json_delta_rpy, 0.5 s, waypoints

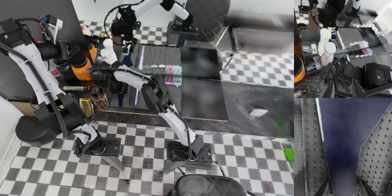R 316 160 22, 15 0 -99, 5 -100 1, 41. L 309 306 360, 71 -50 -51, -35 -86 36, 23. Camera -166 -7 831, 49 1 -87, 6 -100 2

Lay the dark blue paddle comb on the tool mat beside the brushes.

{"right": {"position": {"x": 2.9, "y": -4.0, "z": 29.4}, "rotation": {"roll": 0.5, "pitch": -0.7, "yaw": 0.1}, "grip": 0.44}, "left": {"position": {"x": 0.0, "y": -0.1, "z": 0.1}, "grip": 0.26}}
